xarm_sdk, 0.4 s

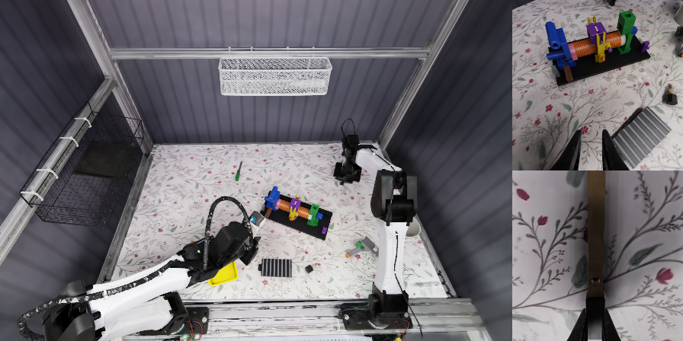R 511 -326 17, 23 -9 -97, -34 -94 0, 15. L 205 59 138, 58 -54 -62, -70 -72 -3, 21. Camera -123 62 872, 63 -1 -78, -2 -100 0
right.set_servo_cartesian([510.9, -326.4, 17.2, 179.8, -14.3, -19.6])
right.set_gripper_position(137)
left.set_servo_cartesian([205.1, 58.5, 137.5, -177.5, -51.8, -46.1])
left.set_gripper_position(188)

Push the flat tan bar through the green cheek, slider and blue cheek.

right.set_servo_cartesian([497.3, -327.1, 65.2, 179.1, -12.2, -16.2])
right.set_gripper_position(0)
left.set_servo_cartesian([205.1, 58.5, 137.5, -177.3, -51.9, -46.3])
left.set_gripper_position(187)
